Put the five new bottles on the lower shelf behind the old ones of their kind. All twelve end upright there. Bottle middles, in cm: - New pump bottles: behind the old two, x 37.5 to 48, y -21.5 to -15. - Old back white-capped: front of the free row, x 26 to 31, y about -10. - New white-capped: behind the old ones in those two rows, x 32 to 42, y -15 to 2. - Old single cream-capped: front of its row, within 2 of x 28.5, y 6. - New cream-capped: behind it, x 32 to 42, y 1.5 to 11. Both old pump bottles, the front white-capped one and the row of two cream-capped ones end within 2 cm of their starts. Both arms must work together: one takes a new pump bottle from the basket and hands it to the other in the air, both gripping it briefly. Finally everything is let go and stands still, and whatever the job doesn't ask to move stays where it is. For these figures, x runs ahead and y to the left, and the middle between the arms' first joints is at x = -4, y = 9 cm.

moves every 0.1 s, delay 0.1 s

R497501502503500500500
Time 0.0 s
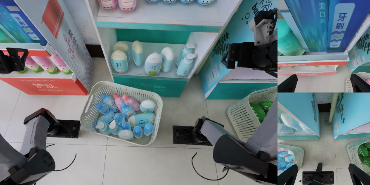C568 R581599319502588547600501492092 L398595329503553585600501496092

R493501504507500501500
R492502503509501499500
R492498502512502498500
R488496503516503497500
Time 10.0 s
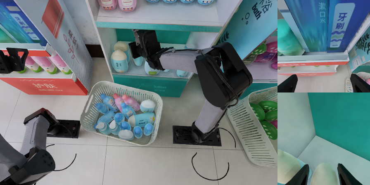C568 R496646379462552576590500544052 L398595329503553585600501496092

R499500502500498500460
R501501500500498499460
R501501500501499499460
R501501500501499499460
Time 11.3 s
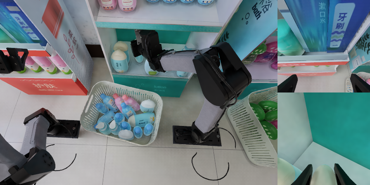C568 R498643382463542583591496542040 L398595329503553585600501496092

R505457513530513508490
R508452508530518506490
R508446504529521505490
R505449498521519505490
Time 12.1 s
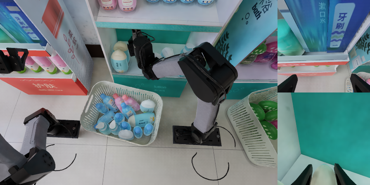C568 R499639384484523596597485519040 L398595329503553585600501496092

R503465501509505507490
R501465500509503507490
R501465500509503507490
R503453493509509509490
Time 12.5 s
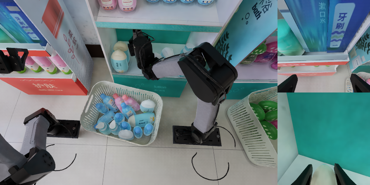C568 R500638385487522597597484517040 L398595329503553585600501496092

R506442485509515511490
R507449479505518511490
R510467477499519510490
R514491478493519507490
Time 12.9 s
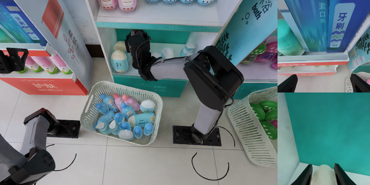C568 R499626380496515599599491506040 L398595329503553585600501496092

R517507479489519504490
R516507481489518504490
R516507482490517504490
R515512486490515501490
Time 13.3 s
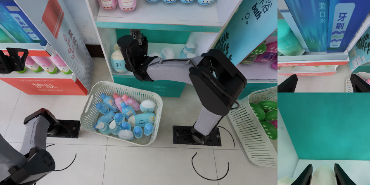C568 R501627374511524596599497489040 L398595329503553585600501496092

R515516489491512499490
R514518492491510497490
R513519493492509496490
R511519494493508495490
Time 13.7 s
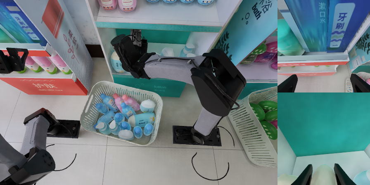C568 R502628372518530594598499482040 L398595329503553585600501496092

R509520495494506495490
R505520495493505496490
R501520496492504498490
R498519495491503499490
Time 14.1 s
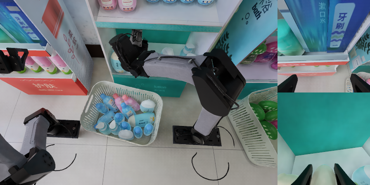C568 R503629371520534592597502478040 L398595329503553585600501496092

R500520495492502498490
R502519496493501496490
R503518497494501495490
R503517497495501495490
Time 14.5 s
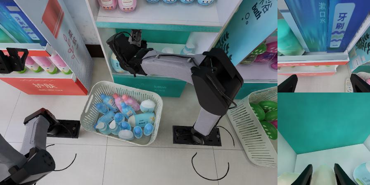C568 R502629370521537591597503477040 L398595329503553585600501496092

R503517497495500495490
R503517497495500494490
R502516498495500495490
R502513498496500496490
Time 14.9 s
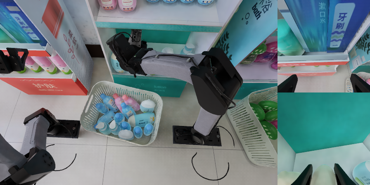C568 R502631370521538590597501476040 L398595329503553585600501496092

R501507499498500498490
hold
R501498500
R500498500
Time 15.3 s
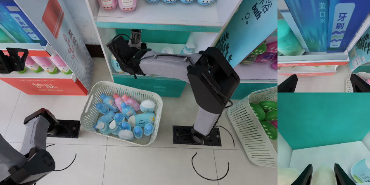C568 R502634370522540589597498476040 L398595329503553585600501496092

R500498500
R500498500
R500498500
R500498500
R500498500
R500498500
R500498500
R503503496498504500490
R506509491495508500490
R506515490494510500490
R508522489493510498490
R509529489492509497490
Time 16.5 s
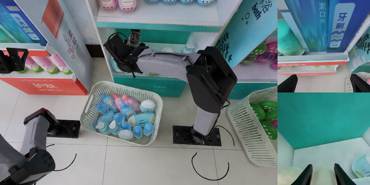C568 R501635368524544587596502472040 L398595329503553585600501496092

R509530490491507496490
R508526492492506497490
R506523493493504498490
R506517495496504498490
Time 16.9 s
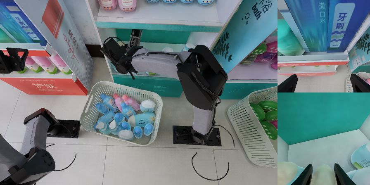C568 R502641366530549582594501466040 L398595329503553585600501496092

R506513497498503497490
R505510498499502497490
R505508498499502496490
R505507498499501496490
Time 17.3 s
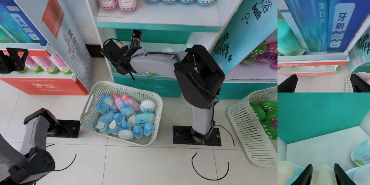C568 R502644366531550581593502464040 L398595329503553585600501496092

R505507498498501496490
R505506499498501495490
R505506499499501495490
R505504499499501496514
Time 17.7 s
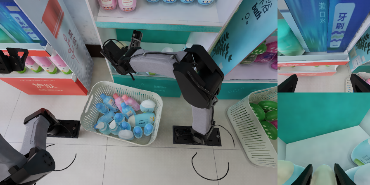C568 R502645366531551580593501463040 L398595329503553585600501496092

R504500499500501497511
R504501499500501498510
R502504498
R502506497497499499500
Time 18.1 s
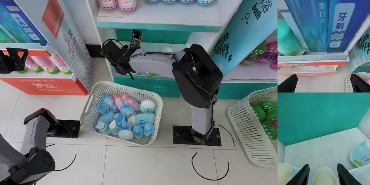C568 R503643366533548581592500462051 L398595329503553585600501496092

R501507497497499499500
R502498495499498499500
R502489492501497499500
R501485491502496499500
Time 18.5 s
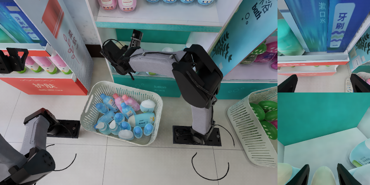C568 R503644366533548581592500462051 L398595329503553585600501496092

R500482491503496499500
R500477492504496500500
R501475493505496500500
R501476493505496500500
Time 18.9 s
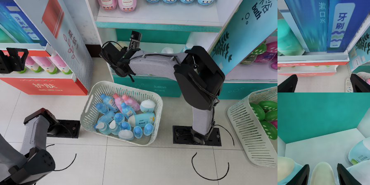C568 R502642364532547582594498465051 L398595329503553585600501496092

R499475493506496500500
R497474493507495501500
R497473492508495501500
R497470491510494502500
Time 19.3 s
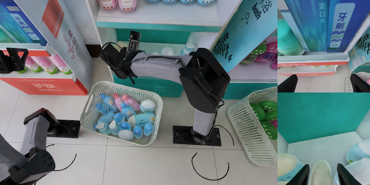C568 R502638361530544584595496468051 L398595329503553585600501496092

R496468490512493502500
R496468489513492503500
R496468489514491503500
R497471491514491503500
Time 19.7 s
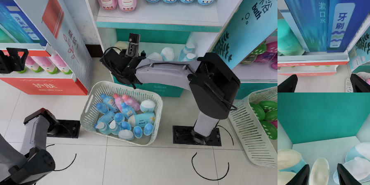C568 R501634357525537589597496475051 L398595329503553585600501496092

R498473491514491504500
R498474493513492505500
R498475494513492505500
R495475495512489507500
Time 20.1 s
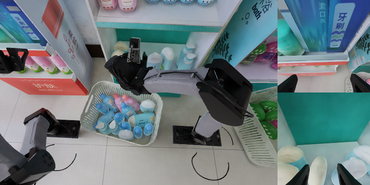C568 R502632354518529594598496483051 L398595329503553585600501496092

R493477495511487507500
R496475495513485508500
R497472496515483508500
R502471496517481508500
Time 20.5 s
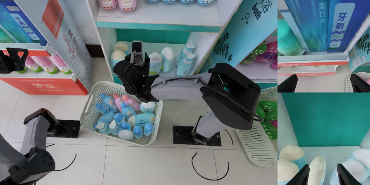C568 R503631352510522597599496490051 L398595329503553585600501496092

R503467497518481509500
R503465498517483509500
R501467500514488509500
R500471500511491508500
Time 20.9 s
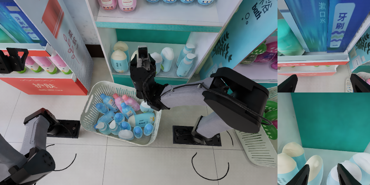C568 R506631351498513599600496502051 L398595329503553585600501496092

R501477500509493506500
R504482500507494505500
R505485500506495504500
R505486500506496504500
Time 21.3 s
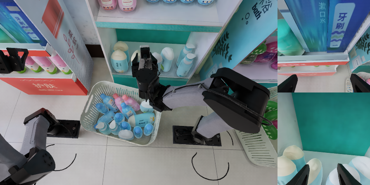C568 R508630351497509599600496504051 L398595329503553585600501496092

R503485499505495505500
R501484499505495505500
R500483499505495505500
R499483499505495505500
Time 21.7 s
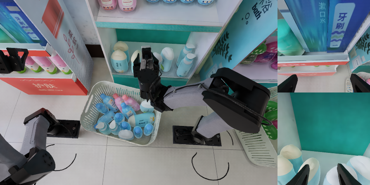C568 R509630351497509600600496503051 L398595329503553585600501496092

R499483499505495505500
R499483499505495505500
R499484499505495505500
R498488500504496504500
R498494500502498503500
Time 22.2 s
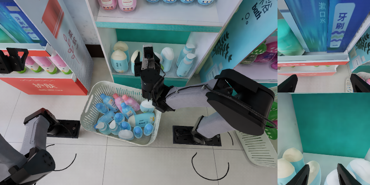C568 R509627351494506600600499506051 L398595329503553585600501496092

R498498500
hold
hold
hold
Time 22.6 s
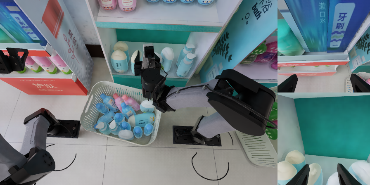C568 R508625351492504600600501508051 L398595329503553585600501496092

hold
R503497501503495501500
R507492501507489503500
R517490503511483503500
R521485504514478505500
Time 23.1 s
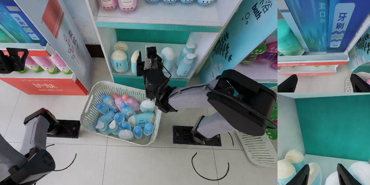C568 R511627352488503599599501512051 L398595329503553585600501496092

R520489506512474506500
R514494507509472507500
R507489512507471506500
R503484516506470506500
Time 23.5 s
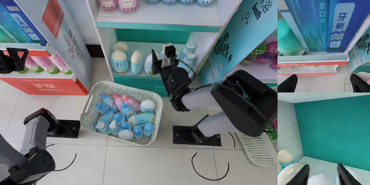C568 R524627357473495596596502527051 L398595329503553585600501496092

R500494520499471503500
R497503523492473500500
R491504521490476496500
R490509518488480492500
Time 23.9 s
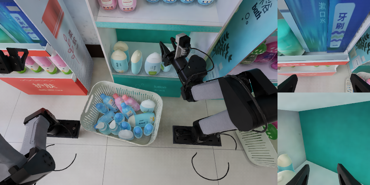C568 R530622365455491589589503545051 L398595329503553585600501496092

R490515513486484491500
R493516511486487491500
R496516509486490490500
R498517508486492490500
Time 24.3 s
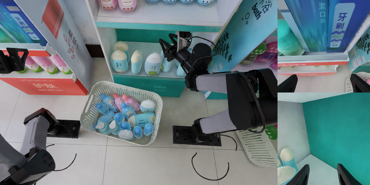C568 R529625370443503582582503557051 L398595329503553585600501496092

R498517506486493490500
R499518504487494490500
R500517502488495490500
R501516500489496490500
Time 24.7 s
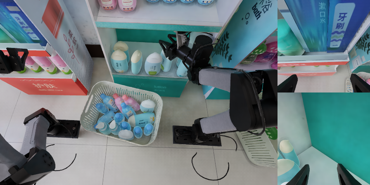C568 R530630372439520577579503561051 L398595329503553585600501496092

R501514499490497491500
R501512499490497491500
R503512501491499491500
R506511502492500491500
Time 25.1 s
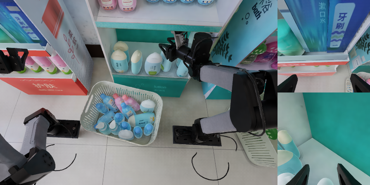C568 R530635371439530574578503563051 L398595329503553585600501496092

R505512501492501491500
R505512500492501491500
R505513500491501490500
R505514500491501490500
